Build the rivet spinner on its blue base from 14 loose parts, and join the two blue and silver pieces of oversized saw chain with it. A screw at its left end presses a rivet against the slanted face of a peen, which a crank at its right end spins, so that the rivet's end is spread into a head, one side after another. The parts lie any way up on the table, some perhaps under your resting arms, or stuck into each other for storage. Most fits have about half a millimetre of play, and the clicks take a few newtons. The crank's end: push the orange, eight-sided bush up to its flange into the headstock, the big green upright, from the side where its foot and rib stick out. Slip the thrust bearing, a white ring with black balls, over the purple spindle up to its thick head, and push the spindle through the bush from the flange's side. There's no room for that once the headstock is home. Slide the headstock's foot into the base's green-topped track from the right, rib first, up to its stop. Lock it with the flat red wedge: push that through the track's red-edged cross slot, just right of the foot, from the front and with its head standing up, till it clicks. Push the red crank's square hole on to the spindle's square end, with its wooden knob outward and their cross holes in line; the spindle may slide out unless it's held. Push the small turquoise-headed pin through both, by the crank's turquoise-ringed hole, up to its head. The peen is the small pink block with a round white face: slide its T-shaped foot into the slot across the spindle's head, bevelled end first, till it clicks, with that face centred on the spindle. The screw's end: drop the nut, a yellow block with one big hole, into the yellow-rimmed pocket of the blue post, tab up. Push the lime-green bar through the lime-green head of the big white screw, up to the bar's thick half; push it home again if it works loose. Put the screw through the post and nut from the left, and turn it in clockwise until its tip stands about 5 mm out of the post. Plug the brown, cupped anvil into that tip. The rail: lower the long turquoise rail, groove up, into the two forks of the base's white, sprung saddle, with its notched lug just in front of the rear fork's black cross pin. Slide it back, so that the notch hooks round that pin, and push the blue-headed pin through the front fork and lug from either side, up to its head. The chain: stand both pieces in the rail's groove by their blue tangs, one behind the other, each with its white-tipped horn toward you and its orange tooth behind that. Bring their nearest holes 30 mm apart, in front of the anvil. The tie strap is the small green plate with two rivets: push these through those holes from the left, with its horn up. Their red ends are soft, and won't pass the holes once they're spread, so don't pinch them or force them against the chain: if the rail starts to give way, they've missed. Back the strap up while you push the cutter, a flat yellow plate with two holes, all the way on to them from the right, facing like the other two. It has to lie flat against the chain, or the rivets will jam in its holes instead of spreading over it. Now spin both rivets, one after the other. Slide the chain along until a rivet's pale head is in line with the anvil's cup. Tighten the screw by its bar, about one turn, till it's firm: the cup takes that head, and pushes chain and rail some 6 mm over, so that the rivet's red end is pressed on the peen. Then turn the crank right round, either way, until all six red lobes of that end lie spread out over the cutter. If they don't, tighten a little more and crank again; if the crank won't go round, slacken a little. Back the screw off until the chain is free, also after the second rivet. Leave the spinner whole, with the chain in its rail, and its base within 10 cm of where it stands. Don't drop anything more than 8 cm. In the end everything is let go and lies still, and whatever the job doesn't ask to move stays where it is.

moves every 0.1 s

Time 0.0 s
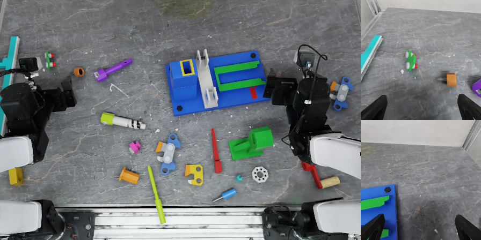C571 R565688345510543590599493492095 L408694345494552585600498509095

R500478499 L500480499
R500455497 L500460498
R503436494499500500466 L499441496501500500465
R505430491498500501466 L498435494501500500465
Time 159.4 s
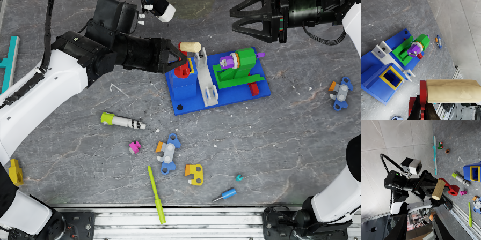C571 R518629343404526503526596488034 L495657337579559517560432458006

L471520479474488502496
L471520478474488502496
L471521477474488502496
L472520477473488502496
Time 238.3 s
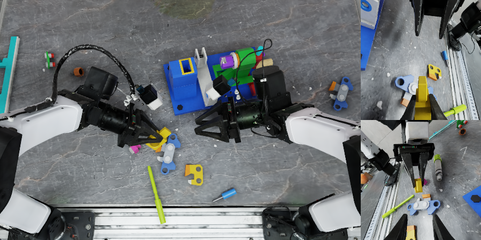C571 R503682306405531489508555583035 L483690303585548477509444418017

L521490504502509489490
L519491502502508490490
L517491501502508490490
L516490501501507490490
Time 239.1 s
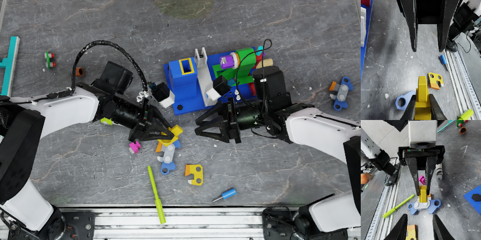C571 R503682306406531488508555583035 L489691304586542470497447416017

L507490499499504494490
L506491499499503494490
L505492498498503495490
L505493497498503495490
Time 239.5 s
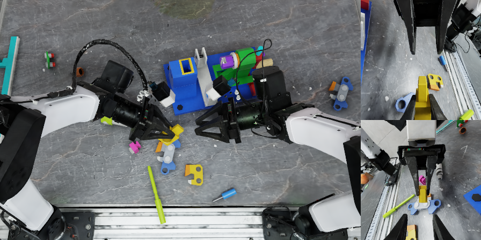C571 R503682306406531488508555583035 L490690304586540469495447415017

L505493498498502496490
L503495498499501497490
L502497499
hold
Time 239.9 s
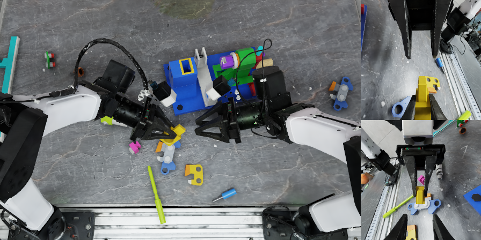C571 R503682306406531488508555583035 L491688304587537468491446416017

hold
hold
hold
hold
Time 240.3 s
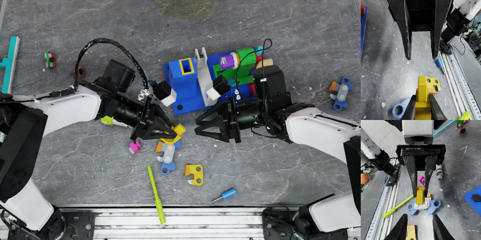C571 R503682306406531489508555583035 L491688304587537468492446416017

hold
hold
R492502500
R485503500501501499500
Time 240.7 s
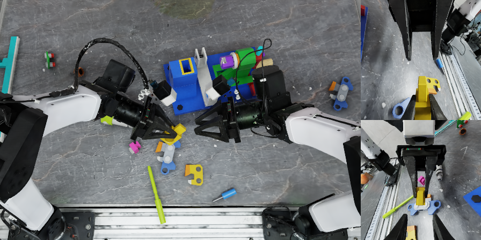C571 R502682306405531488507555583035 L491688304587537468492446416017

R482504500
R486507501
R490510502499503498500
R491512501498503498500
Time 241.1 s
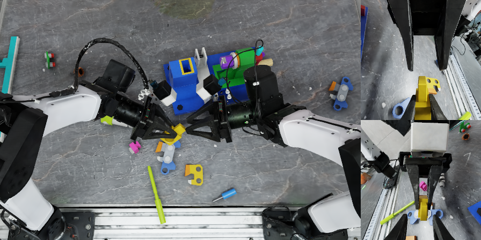C571 R497680306405530489507552585035 L491688304587537468492446416017

R491514499498502498500
R492515498497502498500
R494516498497502498500
R495516498497501498500
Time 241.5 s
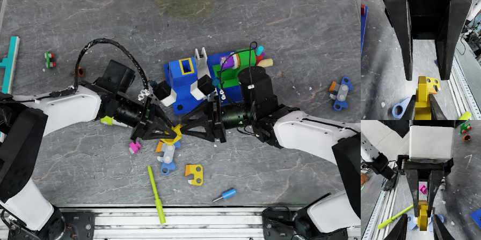C571 R494681306405530490507551586035 L491688304587537468492446416017

R495516498497501498500
R497515497497501498483
R499513498497501498483
R500512498497501498490
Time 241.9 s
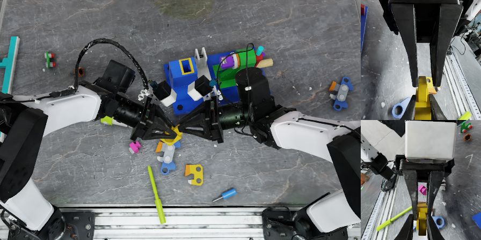C571 R493682306405530490507551586018 L491688304587537468492446416017

R501513498497501498500
R501513498497501498500
R501513497497501498500
R501512497497501498491
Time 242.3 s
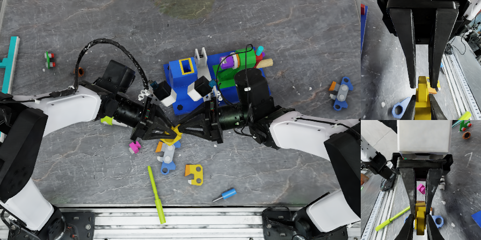C571 R493684306405531490508553585016 L491688304587537468492446416017

R501507497498501498491
R500503499
hold
hold
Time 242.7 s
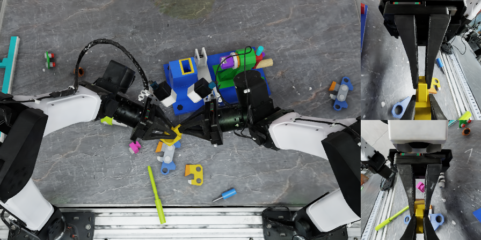C571 R493685305406532490509553584010 L491689304587537468492446416017

hold
R500501500500500500491
R501501500500500500491
R501501500500500500492
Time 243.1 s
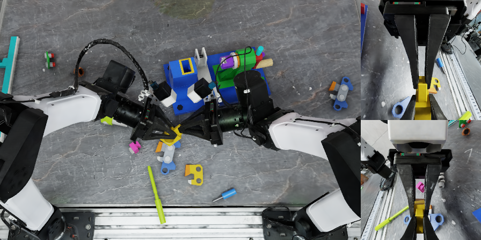C571 R493685305406532490509553584009 L491689304587537468492446416017

R500501499
R500501499
R500500500
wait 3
L500499500500500500514
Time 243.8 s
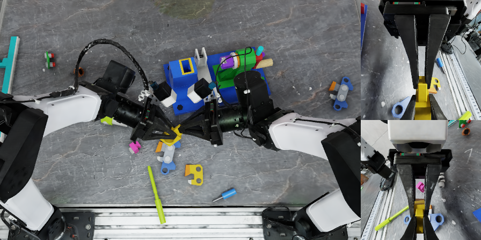C571 R493685305406532490509553584009 L491689304587537468492446416017

L500499500500500500514
L500499500500500500512
hold
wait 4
L490496504
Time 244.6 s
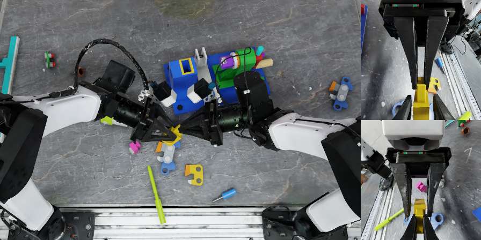C571 R493685305406532490510553584009 L491688304587537468492446416030

L481492507
L474488510
L471487509
R503494499500500497492 L480492501499503499500
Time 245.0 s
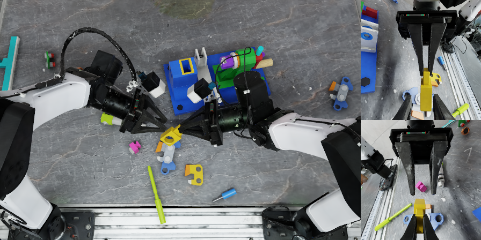C571 R493685305406533490510554584009 L484685309587539471494449414030

R507489498501500494492 L489497494498503499500
R510484499503500491492 L496501491497503499500
R512477502506500490492 L498503493497502499500
R515482501506501487492 L499503495497502499500
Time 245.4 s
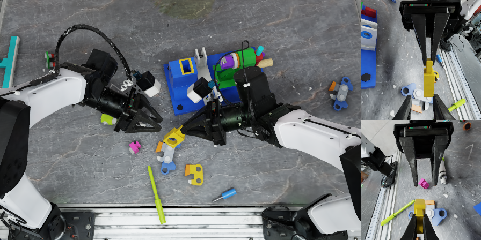C571 R495681304409539489512553584009 L482684308587539469492449415030

R518490498505501483492 L500503496497501498500
R523499496504502479492 L500503498497501499500
R526501496504502476492 L501503499
R529502496505502474492 L501502500
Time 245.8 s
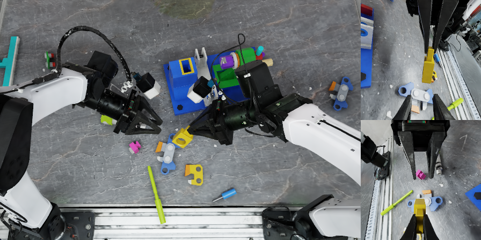C571 R500680303417555491522548585010 L482684307587537467491446416030

R531502495506502472492
R533502494506502472492
R534502493506501471492
R533502492506501471492
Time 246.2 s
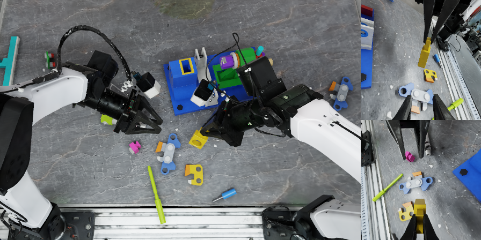C571 R507680302434575494535537586010 L482684307587537467491447416030

R533501493507500471492
R533503494507501471492
R534505495507501471492
R530509496506501476492
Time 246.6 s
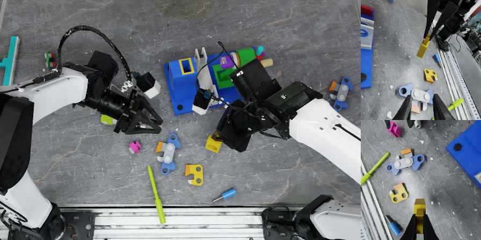C571 R515683299456590497543524587010 L482684307587537467491446416030

R525509499506501481492
R520508501505501486492
R516508500504500489492
R514509499503500491492
